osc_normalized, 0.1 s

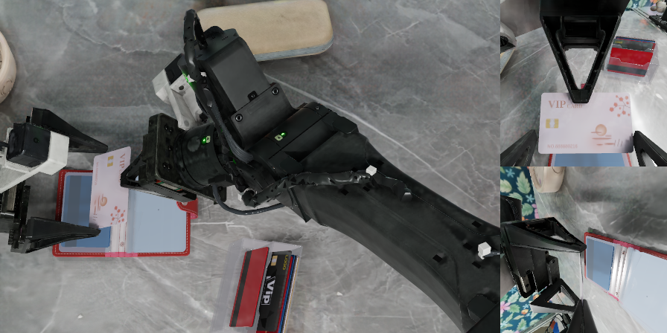R 394 111 89, 3 80 -60, -4 -60 -80, 1. L 393 160 68, -6 -93 -37, -100 6 1, 94. Camera 156 1 752, 34 -2 -94, -6 -100 0

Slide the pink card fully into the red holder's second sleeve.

[0.000, 0.000, 0.000, 0.000, 0.000, 0.000, 1.00, 0.000, 0.000, 0.000, 0.000, 0.000, 0.000, -1.00]
